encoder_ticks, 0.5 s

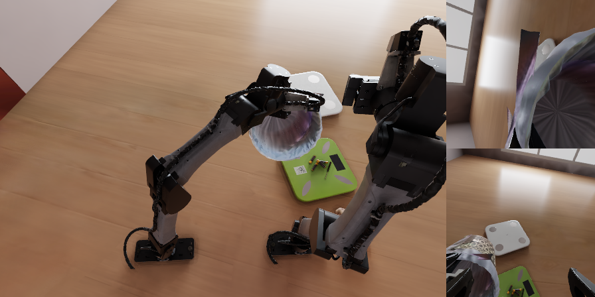R joints -25 75 142 -84 -7 -10, 210 -306 558, 91 -29 -29, -26 -96 14, 93. L joints -52 108 119 -36 -5 67, 355 -193 379, 63 -65 -42, -53 3 -85, 8. Camera -169 23 917, 54 -1 -84, -4 -100 -2
1767,2903,3668,1087,1972,1929,93,1462,3282,3407,1641,1992,2807,8

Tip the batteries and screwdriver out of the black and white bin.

1767,2903,3668,1087,1972,1929,93,1557,3313,3619,1288,2039,2632,0
